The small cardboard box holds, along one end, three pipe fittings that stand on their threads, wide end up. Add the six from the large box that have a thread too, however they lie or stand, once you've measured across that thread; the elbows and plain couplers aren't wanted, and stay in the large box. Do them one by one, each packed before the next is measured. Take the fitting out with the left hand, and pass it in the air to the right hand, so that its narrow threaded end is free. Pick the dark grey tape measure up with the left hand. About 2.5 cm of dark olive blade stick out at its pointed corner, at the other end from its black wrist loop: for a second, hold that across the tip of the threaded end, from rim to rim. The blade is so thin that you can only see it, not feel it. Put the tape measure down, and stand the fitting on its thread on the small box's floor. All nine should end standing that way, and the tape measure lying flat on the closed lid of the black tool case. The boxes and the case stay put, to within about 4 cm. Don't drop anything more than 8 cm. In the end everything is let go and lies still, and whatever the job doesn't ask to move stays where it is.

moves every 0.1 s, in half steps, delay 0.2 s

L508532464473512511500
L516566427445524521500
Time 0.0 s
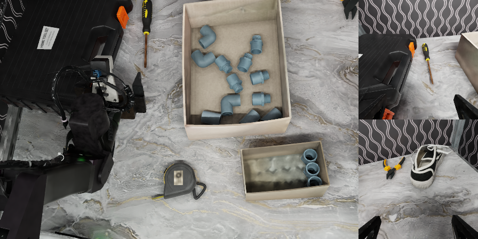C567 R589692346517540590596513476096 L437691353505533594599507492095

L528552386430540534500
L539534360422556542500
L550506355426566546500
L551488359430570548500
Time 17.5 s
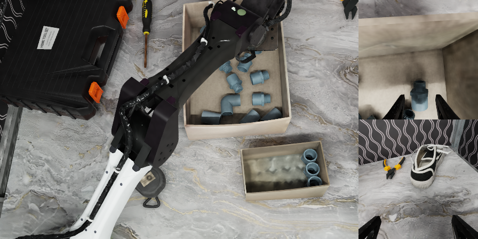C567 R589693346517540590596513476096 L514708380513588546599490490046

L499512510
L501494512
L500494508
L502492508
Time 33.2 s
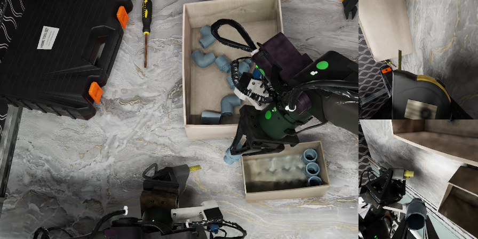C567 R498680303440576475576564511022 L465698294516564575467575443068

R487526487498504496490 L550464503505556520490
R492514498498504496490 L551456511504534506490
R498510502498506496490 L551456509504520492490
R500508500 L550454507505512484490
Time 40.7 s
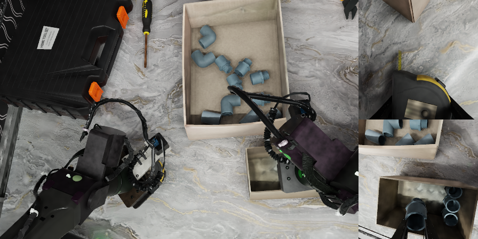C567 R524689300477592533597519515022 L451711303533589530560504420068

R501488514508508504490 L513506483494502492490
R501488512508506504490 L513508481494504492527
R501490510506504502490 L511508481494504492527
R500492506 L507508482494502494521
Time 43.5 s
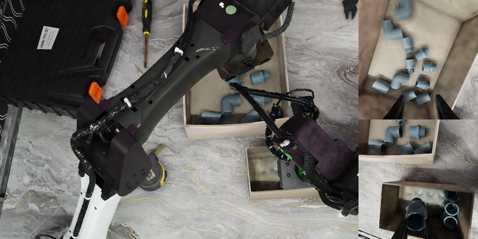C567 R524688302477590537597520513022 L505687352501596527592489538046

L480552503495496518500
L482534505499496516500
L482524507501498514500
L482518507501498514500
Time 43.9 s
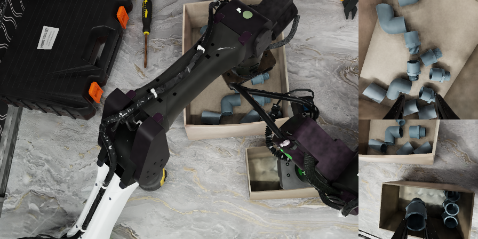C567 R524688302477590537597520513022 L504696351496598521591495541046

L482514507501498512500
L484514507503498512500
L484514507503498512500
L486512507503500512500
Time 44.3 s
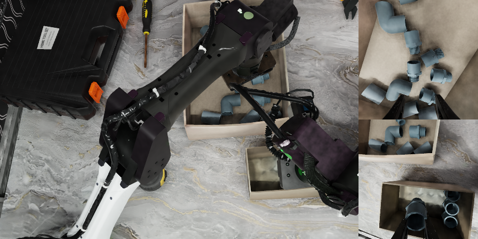C567 R524688302477590537597520513022 L504697352495598521591496541046

L488508505500500508500
L492502502
L496496500
L500496498
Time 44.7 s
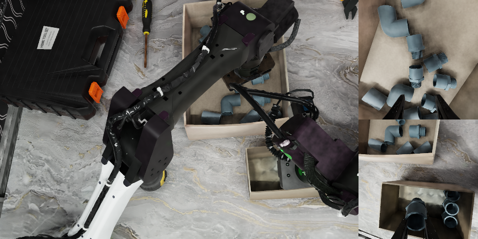C567 R524688302477590537597519513022 L503699352491597522591499542046

hold
hold
hold
R504516504496490492490 L498512498
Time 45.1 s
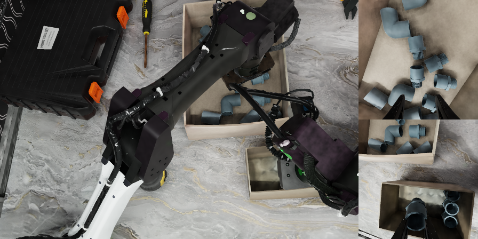C567 R524688302477590537597519513022 L503698353490597522591500542046

R509534510491480482490 L498522500496502502500
R505556512485482477490 L496536498494502504500
R503566514481488475490 L494546498492502504500
R497560512481492479490 L496552500492504504500
R497550510485496485490 L496554498492504504500
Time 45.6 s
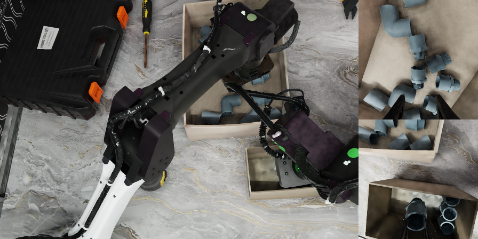C567 R524696303485595529598510519022 L502701352488597520591502542046

R498538508489498489490 L494554500492502504500
R498532504491500490490 L492552500490502505500
R498526506492500492490 L492544500492500504500
R498520504494500494490 L494532502494500502500
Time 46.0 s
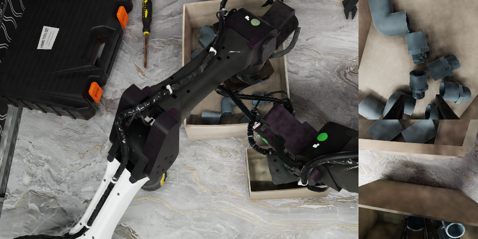C567 R524703305492598521598503520023 L502708352486597518591506540046

R500512502 L496516504
R502506500 L498504506
L498502506
L498502506
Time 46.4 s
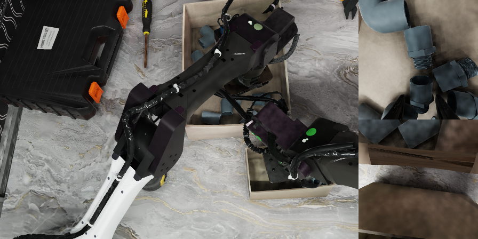C567 R523706305495598518598502520022 L501712352484597515591509540046

L498502506
L498502506
L500502506
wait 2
L504502498
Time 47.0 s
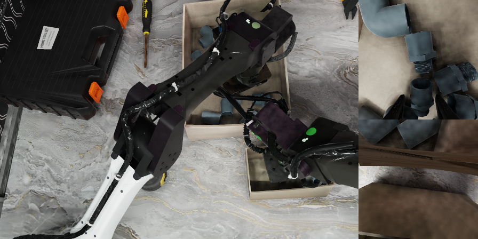C567 R524706305495598518598502520022 L501712353484598516591508540046

L504502498
hold
hold
hold
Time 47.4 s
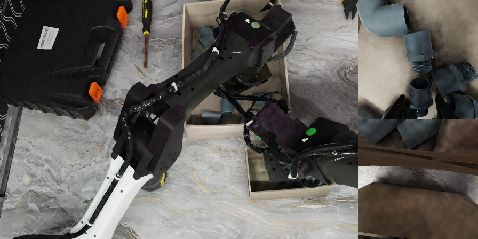C567 R524706305495598518598502520022 L501712353485598515591507540046

hold
R500500500500500500516 L500500498500500500469
R500500500500500500516 L500500498500500500469
R500500500500500500511 L500500498500500500483
L500500498500500500492
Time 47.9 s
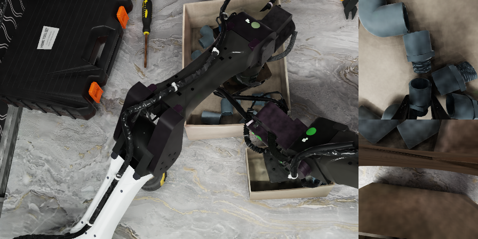C567 R524706305495598518598502520037 L501712353486598515591507540023

L498500498498500502492
L498500498498500502492
R500486500504502504500 L498476492500506502490
R500470500508502508500 L497450488502512500490
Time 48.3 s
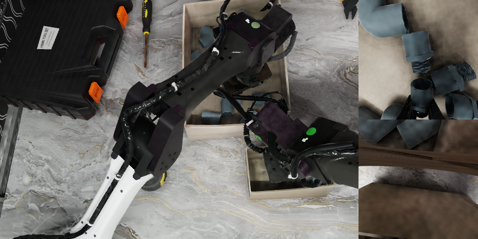C567 R524706305495598518598502520037 L501712353485598515591507540023

R489432485511496527500 L504396492508536500490
R480394467516490545500 L506344498514558499490
R479382445502476574500 L518316491530590496490
R480390429487462593500 L529310480544616492490
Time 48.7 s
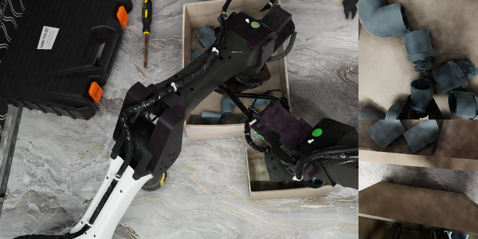C567 R522698305484596523597511521037 L500708352486598515595509529023

R491414442475458597506 L521350449544630496490
R486424455475452599506 L523390439544638498490
R469428488477452597500 L521430433540638500490
R458428510479454597500 L520448425536640500490
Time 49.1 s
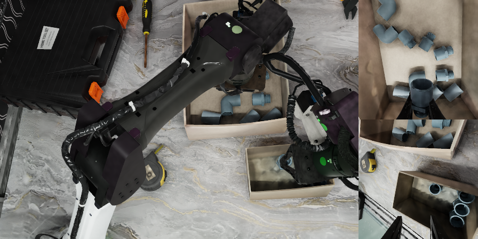C567 R525682300443580515581553527042 L500686341502595531596507473023

R444434541483456591500 L522446423534638496490
R435426565489462589500 L524438423534634492490
R436432573496468576500 L523436437532616490490
R442444571499474564500 L521442447530600490490
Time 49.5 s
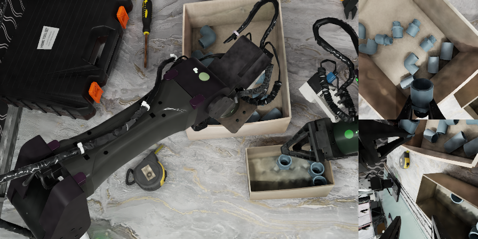C567 R521678308415552494550584523042 L497684326519593532559515421023

R457460552502482546500 L520454463524574491490
R468472540504488532500 L519462473520554491490
R481476517505492522500 L517468485513534489490
R488476507503494516500 L518470493511520487490
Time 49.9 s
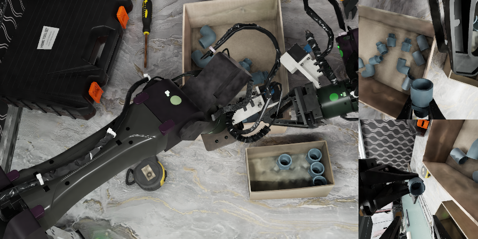C567 R514675319406532486528593524042 L497680319531591528524521405023

R492480498503494512500 L516470499509512487490
R494482498501496510500 L516470499509508485490
R494486496500496508500 L514468501507506486490
R496490494500496508500 L514468501507504486490
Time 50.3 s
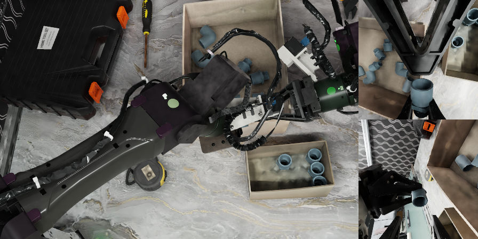C567 R513674321405529485525593526042 L497680319533590527517523404023

R496492494500496506500 L512472501507502488490
R498494498 L510482501506502492490
L504494500
hold
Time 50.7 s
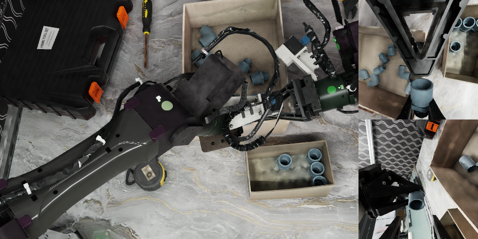C567 R513673320405526484522594526042 L498676319539587530517525405023

L500504498
hold
hold
hold
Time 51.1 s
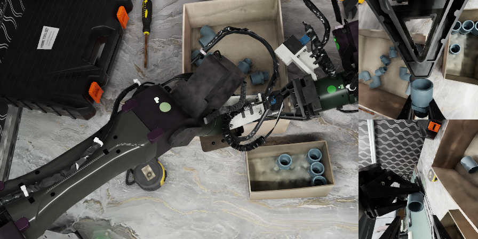C567 R512672320405526484521594527042 L499676319540587530516525405023

R480494505508504506500
R458488510517508511500
R454500496508506506500
R455504484498504500500
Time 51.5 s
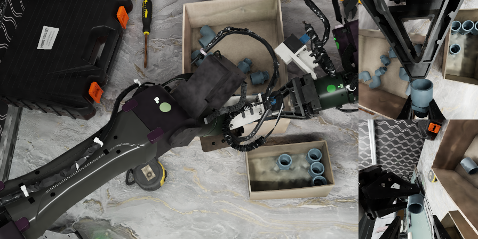C567 R510674320404524485519594527042 L499676319540587530516525405023

R472496495498506498500
R488498499500508498500
R496496502502508498500
R498494502504506498500
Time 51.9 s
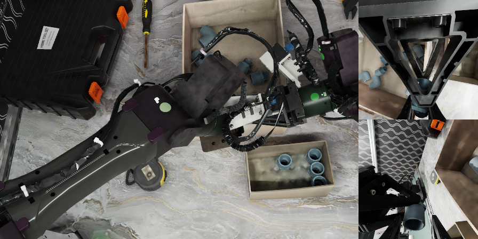C567 R505675319404523484518595525042 L499676319540587530516525405023

R498494500506504498500
R500494498506504498500
R500496498506504498500
hold
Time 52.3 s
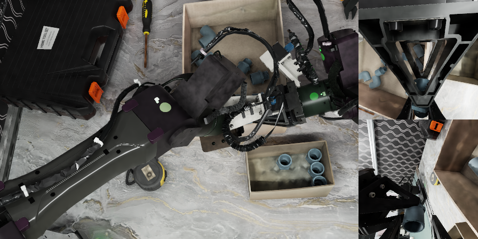C567 R505674319404523486519595526042 L499676319540587530516525405023

hold
hold
hold
hold
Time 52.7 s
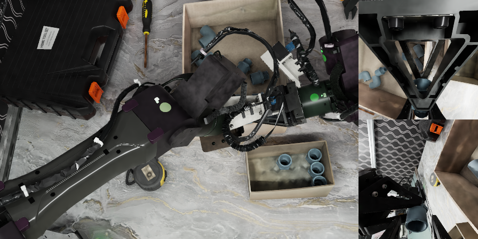C567 R505674319404524487520594527042 L499676319540587530516525405023

hold
R500500498498498500470
R500500498498500500470
R500500498498500500484
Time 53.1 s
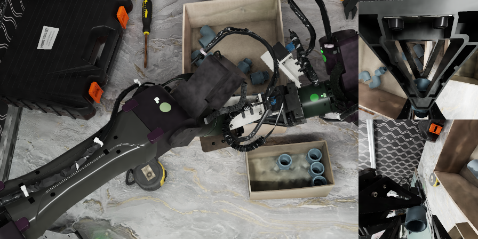C567 R505674319404524487520594527029 L499676318540587530516525405023

R500500498498500500491
R500500498498500500491
R500500498498500500491
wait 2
L500502502500500500527
L500500502500498500527
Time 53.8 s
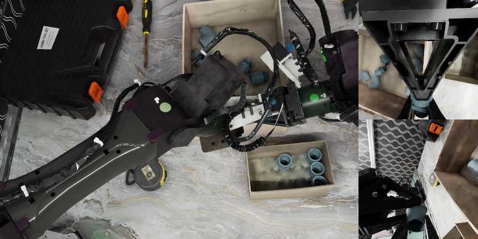C567 R505674319404524487520594527023 L499676318539587530516525405023

L500500502500500500519
hold
hold
hold
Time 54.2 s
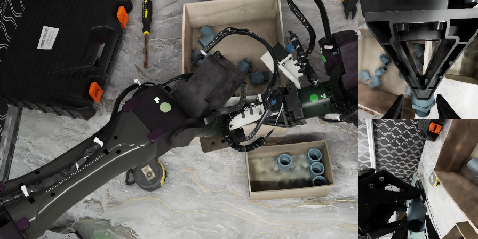C567 R505674319404524487521595525023 L499676318539587530516525405049

L490482493498500500500
L479462483498498502500
L444468469496488496500
L414468462495478486500
R507522474481496477490 L381494452493466480514
R513544447459494452490 L367522451489458477514
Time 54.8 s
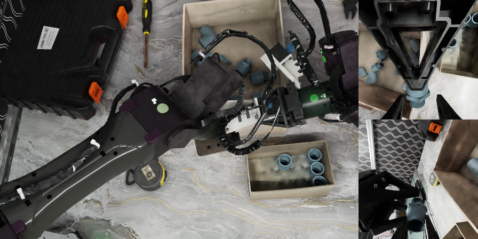C567 R505674319404524487521595525023 L493675314537588528518523404049

R512544431452486426490 L373544449485458477523
R514542421453478410490 L383548452485458473516
R506540426457474408490 L398550459489462473526
R504542428457474410490 L406556465491466474518
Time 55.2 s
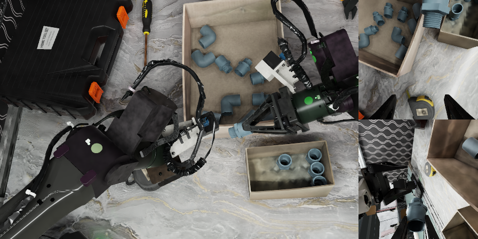C567 R504674313413544477541590514023 L468683305536588530541514410077

R501540442462478424490 L431558474495476480509
R498532456469482438490 L449558483497484484500
R501526472478488455490 L475542489501494488500
R499522484482492467490 L488526499505500490500
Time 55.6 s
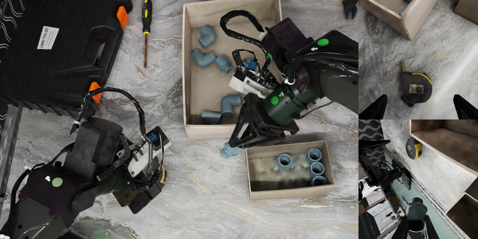C567 R498676305438567458569571511023 L451697299535588532560505420094

R505520490487498477490 L502506504507504490500
R510518493489500483490 L506494508509504489500
R512518495489502487490 L510488507508504492500
R510516497491502488490 L510488505508504494500
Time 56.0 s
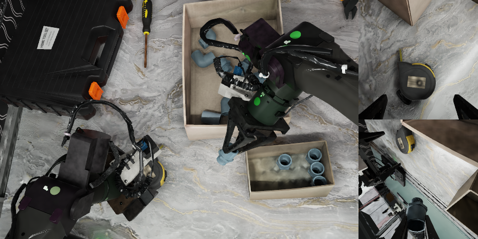C567 R497677304444570455574567512023 L449700298536588532561504421094

R508516498491502490490 L508490506506504494500
R506516500491502490490 L508490506506504494500
R506514500494502492490 L506492504504502494500
R504510502496500494490 L504494502
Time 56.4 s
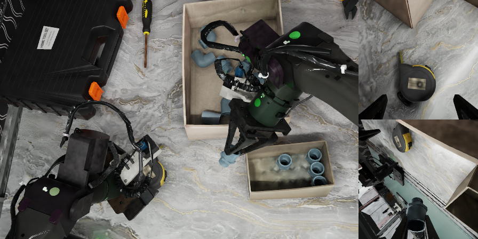C567 R498678304446570454575565511023 L450699299538586533560504420094

hold
hold
hold
hold
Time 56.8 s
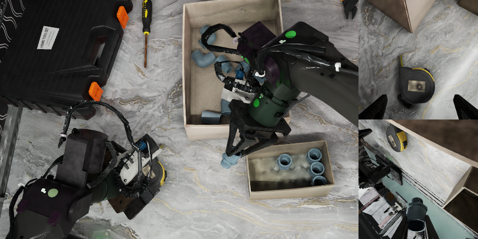C567 R498679304448571453577563509023 L450698299540585534560504420094

hold
L493516512502480500500
L487530525504460498500
L498554530500464500500
L512562537496476500500
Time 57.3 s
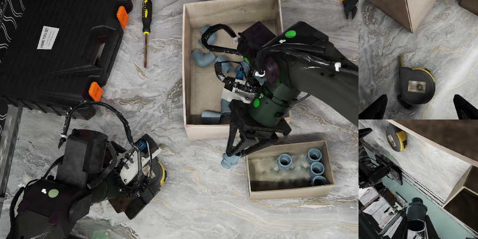C567 R498679304448571452577563509023 L449702299538585536566503425094

L514556531492486504500
L507548520490490507500
L503520516500492504500
L503502516504494502500
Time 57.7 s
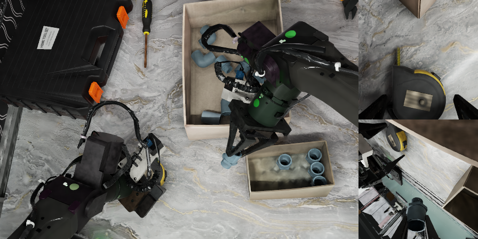C567 R498679304448571452577563509023 L450712300533589530570498428094

L501500510504494502500
L498502506
L496502504
L496502502
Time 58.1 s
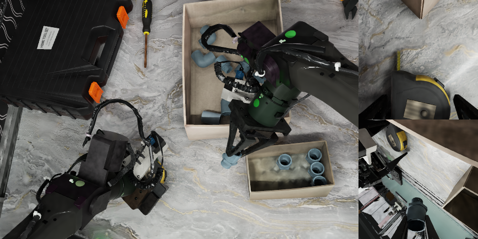C567 R498679304448571452577563509023 L451712302534588533570499429094

L496502500
hold
hold
hold
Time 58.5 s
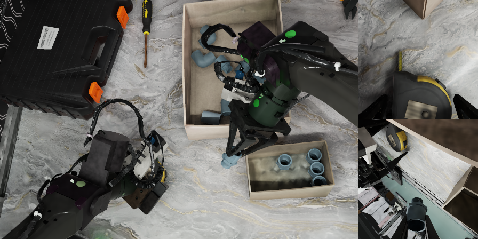C567 R498679304448571452577563509023 L451713302532589534572501430094

hold
hold
L500500500498502500460
L500500500498502500460
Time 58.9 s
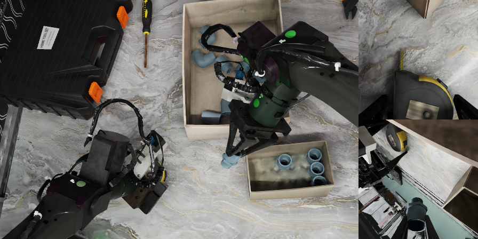C567 R498679304448571452577563509023 L451713302531589534572501431094

L500500500500502500472
L500500500500502500481
L500500500500502500481
L500500500500502500481
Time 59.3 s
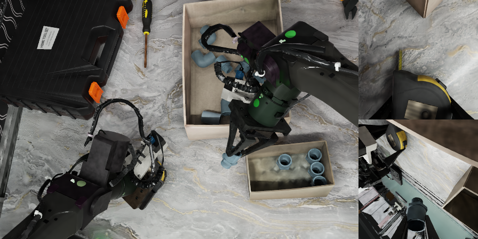C567 R498679304448571452577563509023 L451713302532589533572500431068

L490482501509512516490
L480464499518522531490
L488442505539542552490
L503424514559558563490
L525420519572574566490
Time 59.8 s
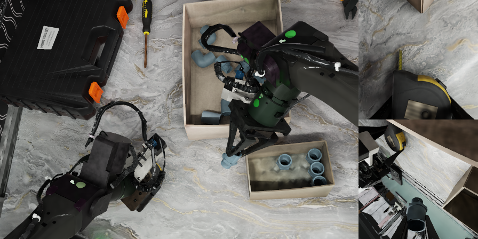C567 R498679304448571452577563509023 L449711300525591534564512424068

L533426516576576568490
L543432510574580566490
L550432507573580564490
R486512497502502502490 L554432507571580556490
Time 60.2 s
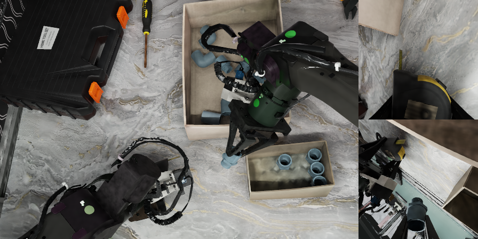C567 R498679304448571452577563510023 L456704297518584551511550414068

R474526491504502504490 L560434503569578550490
R473534483502502500490 L560434505560568539490
R477534473498502498490 L560438507552558529490
R485518479 L553438517539534514490
